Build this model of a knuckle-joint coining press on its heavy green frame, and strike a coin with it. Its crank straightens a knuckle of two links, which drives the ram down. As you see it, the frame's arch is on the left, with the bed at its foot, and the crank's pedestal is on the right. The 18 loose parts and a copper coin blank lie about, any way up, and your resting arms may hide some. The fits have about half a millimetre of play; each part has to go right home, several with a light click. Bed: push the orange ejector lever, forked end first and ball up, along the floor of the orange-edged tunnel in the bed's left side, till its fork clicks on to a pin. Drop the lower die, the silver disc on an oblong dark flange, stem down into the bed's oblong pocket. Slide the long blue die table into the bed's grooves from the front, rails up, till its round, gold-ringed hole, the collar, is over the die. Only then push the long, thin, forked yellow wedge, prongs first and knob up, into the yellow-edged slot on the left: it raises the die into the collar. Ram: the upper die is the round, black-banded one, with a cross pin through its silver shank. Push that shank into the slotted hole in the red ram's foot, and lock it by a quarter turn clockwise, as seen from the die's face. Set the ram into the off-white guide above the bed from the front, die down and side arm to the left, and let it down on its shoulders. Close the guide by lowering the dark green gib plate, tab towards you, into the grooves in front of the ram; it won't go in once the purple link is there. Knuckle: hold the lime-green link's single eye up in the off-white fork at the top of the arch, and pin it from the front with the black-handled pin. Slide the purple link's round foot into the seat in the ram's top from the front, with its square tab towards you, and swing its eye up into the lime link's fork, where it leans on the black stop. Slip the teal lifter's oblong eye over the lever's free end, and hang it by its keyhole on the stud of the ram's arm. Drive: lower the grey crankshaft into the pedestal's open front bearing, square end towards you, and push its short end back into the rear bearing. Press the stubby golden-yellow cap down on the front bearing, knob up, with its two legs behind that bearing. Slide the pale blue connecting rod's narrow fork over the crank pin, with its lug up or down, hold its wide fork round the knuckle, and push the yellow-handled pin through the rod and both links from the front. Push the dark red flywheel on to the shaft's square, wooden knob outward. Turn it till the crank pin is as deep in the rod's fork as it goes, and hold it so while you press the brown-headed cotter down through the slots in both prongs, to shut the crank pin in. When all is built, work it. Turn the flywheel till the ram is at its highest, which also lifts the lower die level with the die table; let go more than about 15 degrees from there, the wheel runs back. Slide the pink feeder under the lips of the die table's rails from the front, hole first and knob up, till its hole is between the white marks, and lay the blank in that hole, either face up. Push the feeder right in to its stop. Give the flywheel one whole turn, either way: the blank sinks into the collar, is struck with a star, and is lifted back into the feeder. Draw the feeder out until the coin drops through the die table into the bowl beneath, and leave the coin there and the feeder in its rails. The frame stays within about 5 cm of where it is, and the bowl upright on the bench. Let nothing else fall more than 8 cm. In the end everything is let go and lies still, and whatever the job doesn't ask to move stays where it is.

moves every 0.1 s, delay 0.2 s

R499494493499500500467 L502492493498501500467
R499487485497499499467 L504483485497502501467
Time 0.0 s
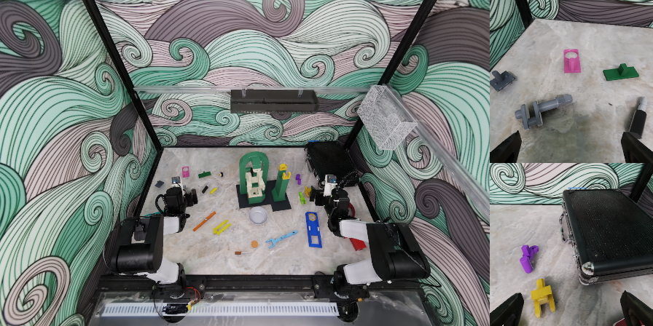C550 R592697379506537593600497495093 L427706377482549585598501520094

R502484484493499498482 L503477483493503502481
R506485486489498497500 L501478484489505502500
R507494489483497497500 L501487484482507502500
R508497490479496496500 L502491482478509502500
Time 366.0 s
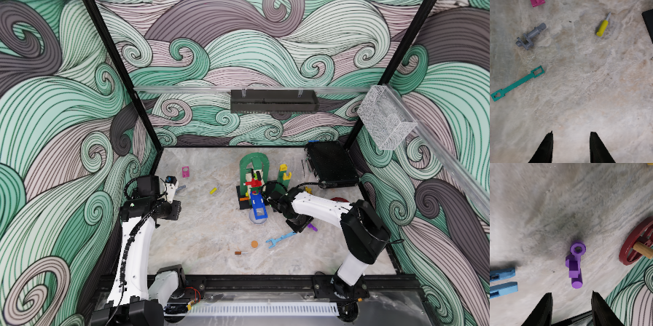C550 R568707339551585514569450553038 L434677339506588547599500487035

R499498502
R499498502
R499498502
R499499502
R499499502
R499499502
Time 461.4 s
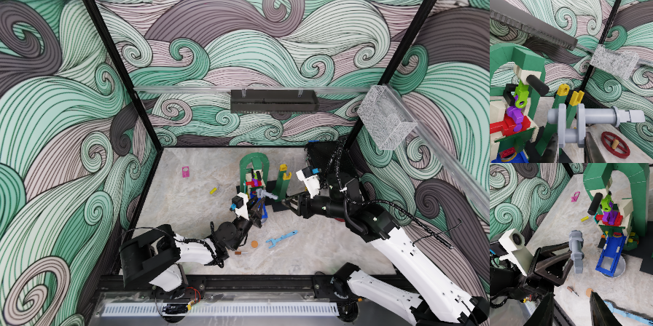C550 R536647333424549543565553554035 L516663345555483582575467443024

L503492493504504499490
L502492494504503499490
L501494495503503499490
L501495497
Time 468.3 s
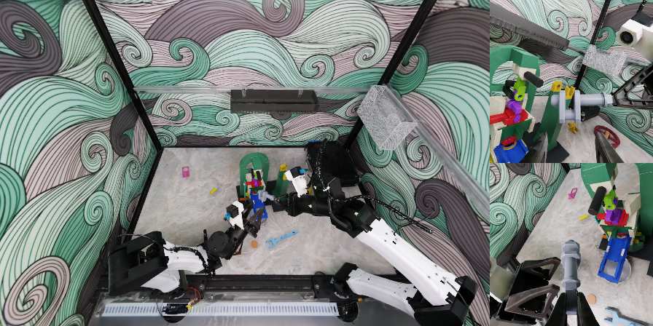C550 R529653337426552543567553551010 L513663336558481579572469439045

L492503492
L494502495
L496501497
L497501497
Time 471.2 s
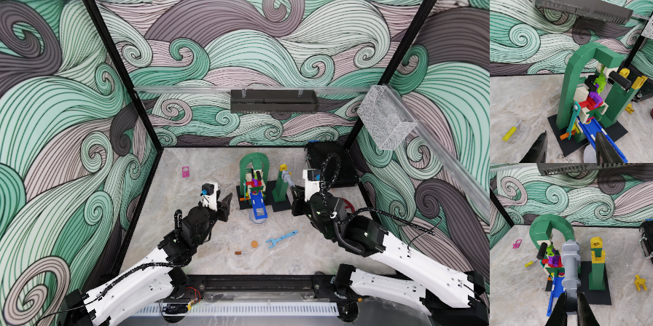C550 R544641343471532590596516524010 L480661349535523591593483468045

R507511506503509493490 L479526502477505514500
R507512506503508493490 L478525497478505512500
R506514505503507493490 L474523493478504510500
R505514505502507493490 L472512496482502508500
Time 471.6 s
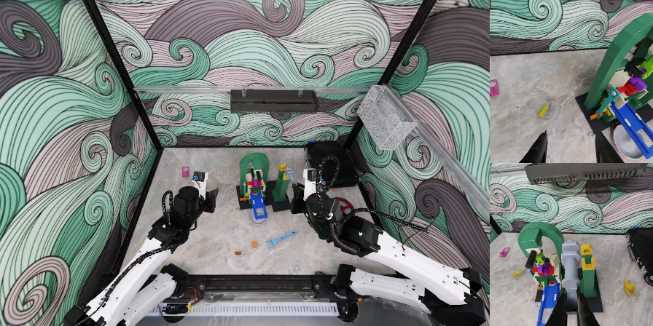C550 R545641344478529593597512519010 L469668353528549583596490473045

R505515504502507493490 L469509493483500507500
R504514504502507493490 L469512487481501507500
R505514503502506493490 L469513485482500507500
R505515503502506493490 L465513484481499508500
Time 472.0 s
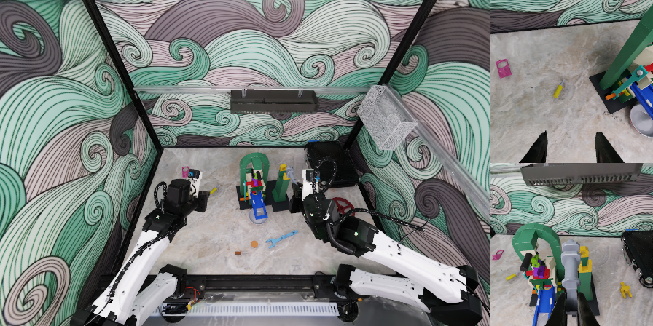C550 R545642345482527595598509516010 L457671353521563574597494477045

R505516503502507493490 L465515481481499508500
R505516503502507493490 L466514482482499507500
R505516503502507492490 L466514479482498507500
R506516503502508492490 L466514477482498507500
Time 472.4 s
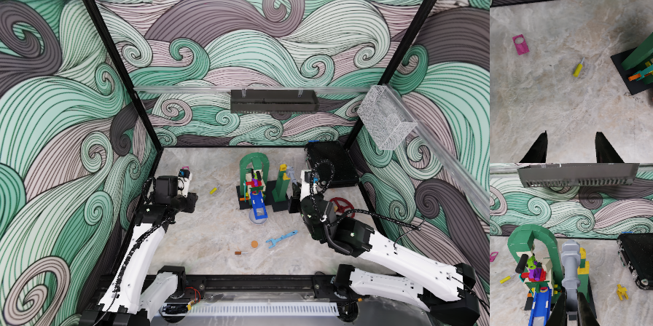C550 R545643346485525596599506514010 L445674349511576564599499483045

R505515502502507493490 L477509482486499505500
R506516502502507492490 L484504477488500501500
R506516502502507492490 L490499473488499498500
R507518505502508492490 L493496477491499497500
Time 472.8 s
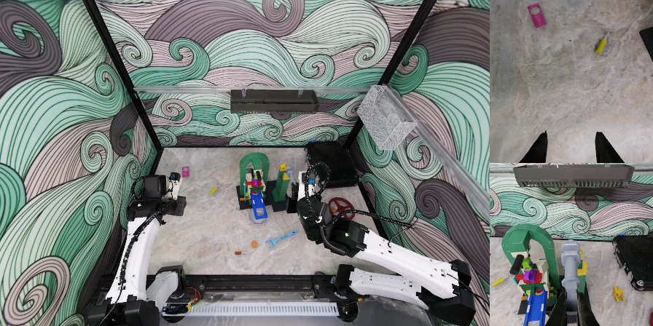C550 R545644347489523597599502511010 L436678345505584553599503486045

R507520507502508491490 L498495484494499497500
R507521511501506492490 L503497490496501497500
R507520514500505494490 L503497493497500498500
R507516515499503496490 L502496495
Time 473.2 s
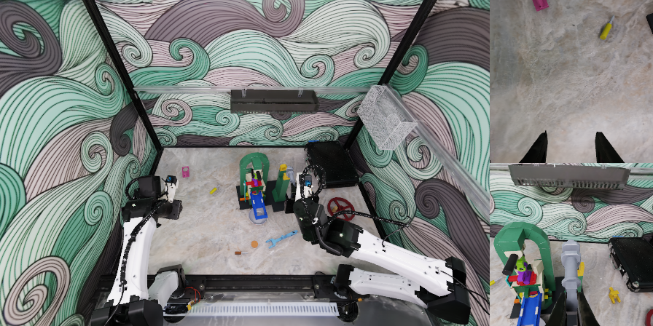C550 R544647348492521597600498509010 L434678340505587548599502487045

R505516515498501497490 L502495496
R503516514497499498490 L501496497
R501518513497498498490 L501498498
R500518513497497498490
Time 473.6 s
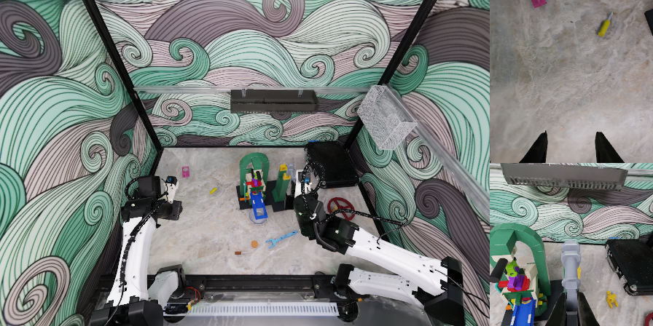C550 R546647353494521598600498507010 L434677339505588547599501487045

R500519512497497498490
R501518512496496498490
R501518512496496498490
R501518512497496498490
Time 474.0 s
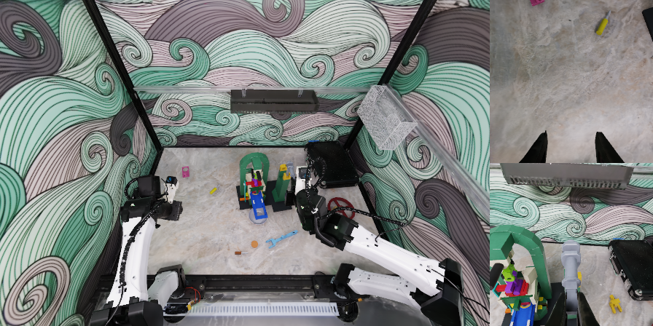C550 R546648357491522597600499510010 L434677339506588547599500487045

R500518512497496499490
R500519511497496499490
R500518511497496499490
R500519511497496499490
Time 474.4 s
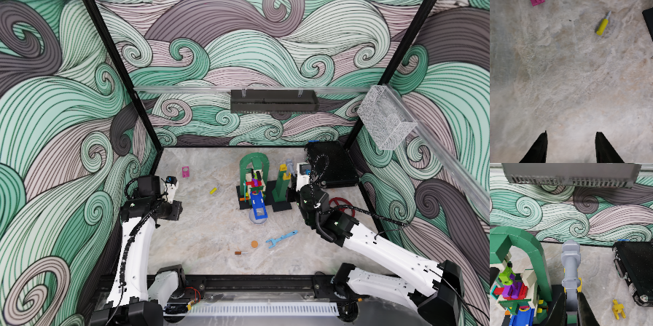C550 R547649361487522597599500513010 L434677339506588547599500487045

R501520510497496499490
R501520508497497499490
R500521506498498499490
R500521505
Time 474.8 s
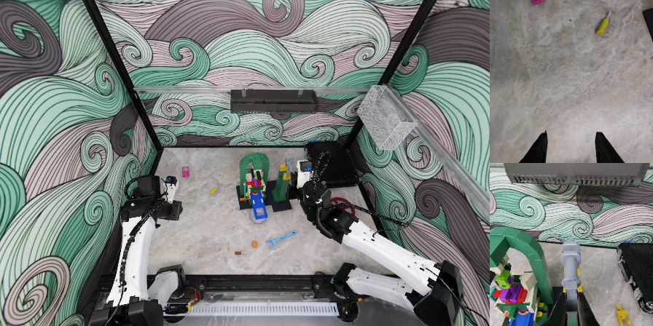C550 R547650364483523596598502517010 L434677339506588546599500487045

R501523506
R503522506498500499490
R503519504
R503516502
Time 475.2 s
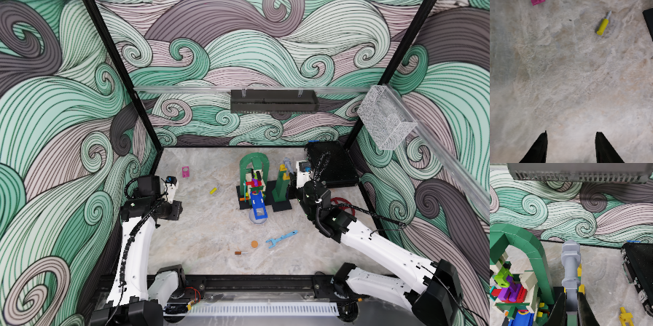C550 R547653365481522596598502519010 L434677339506588546599500487045

R502514501
R503514501497501498490
R503515501497501498490
R503514501497501498490
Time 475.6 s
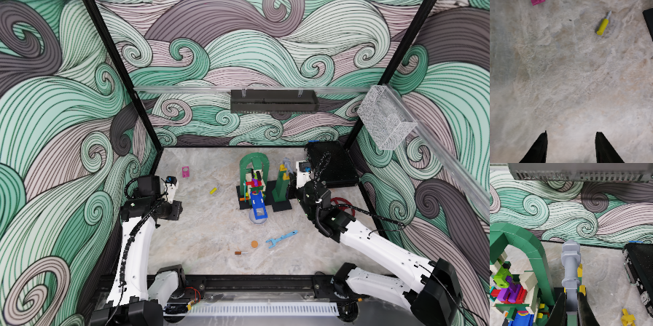C550 R547653365480522595598503520010 L434677339506588546599500487045

R502510500
R501504500
hold
hold
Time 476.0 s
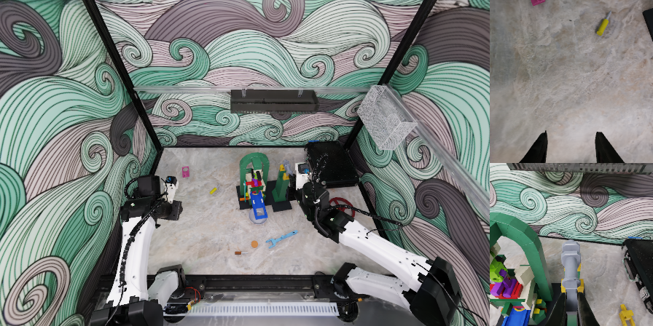C550 R547656366481524595598501520010 L434677339506588547599500487045

R501503501499501501490
R502506501
R501509501
R501510500
R499508500
R498506500
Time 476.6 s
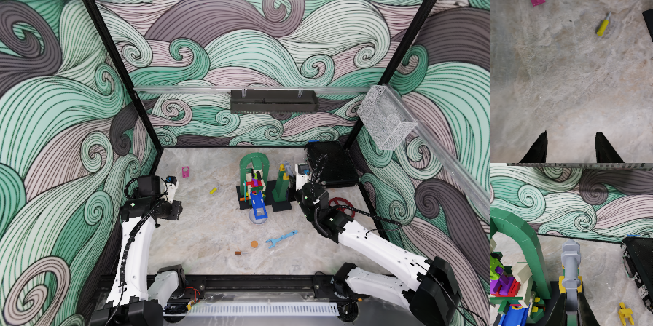C550 R548659366481526595598500519010 L434677339506588547599500487045

R497503500
R497503500
R498503500
R499502500
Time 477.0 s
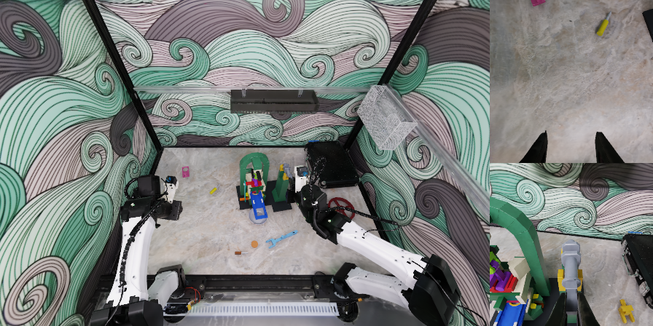C550 R548662366481526595598500519011 L434677339506588547599500487045

hold
R499498500
R499497500
R500498500
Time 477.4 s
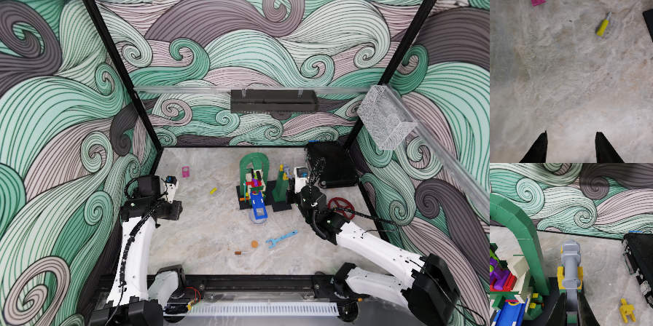C550 R548663366481526595598500519011 L434677339506588547599500487045

hold
hold
hold
hold
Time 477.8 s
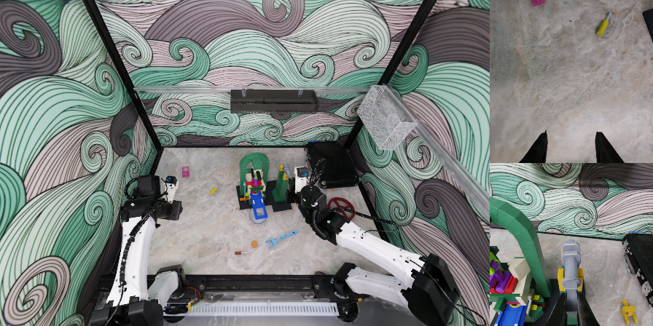C550 R548662366481525595598502519011 L434677339506588547599500487045

hold
hold
hold
hold
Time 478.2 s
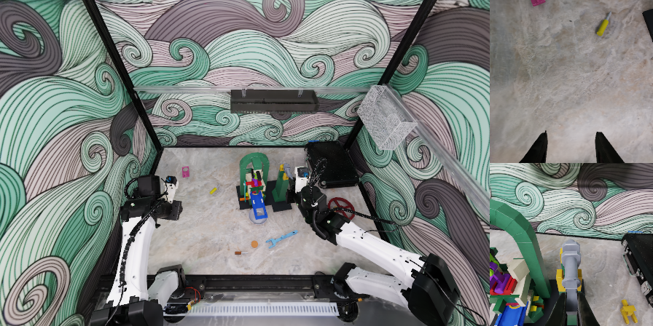C550 R548662366482525595598502518011 L434677339506588547599500487045

R498500499
R498500499
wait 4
R500501499
R500501497
R500502496
R501503496
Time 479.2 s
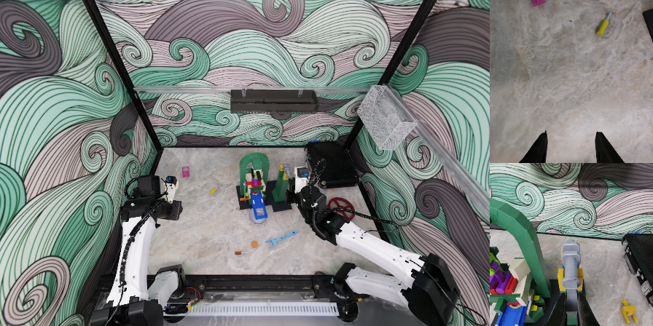C550 R548662365482525595598502518011 L434677339506588547599500487045

R502502496
R502500495
R503499497
R504499498
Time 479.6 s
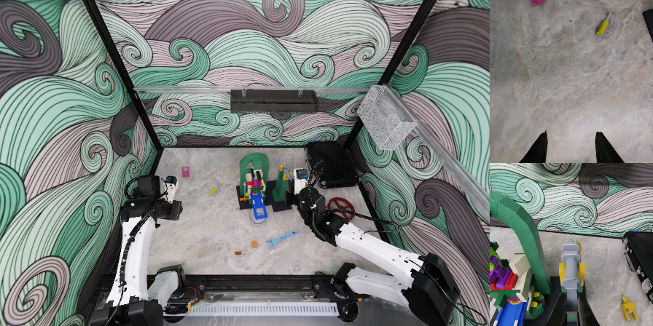C550 R547664365482526595598501518011 L434677339506588547599500487045

R503499499
R502499499
R502501500
R502502500
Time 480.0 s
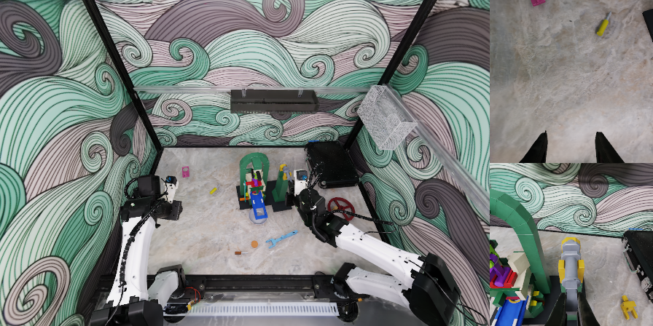C550 R548665364482526595598501518011 L434677339506588547599500487045

R502503500
R502504501
R502506501
R502507501
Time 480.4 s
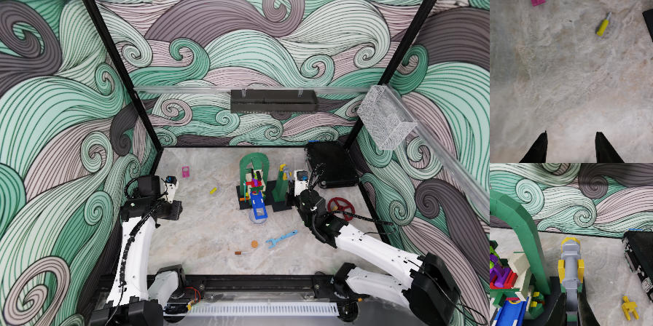C550 R548665364482524595598502518011 L434677339506588547599500487045

R501508501
R501510501
R501511501
R501512501
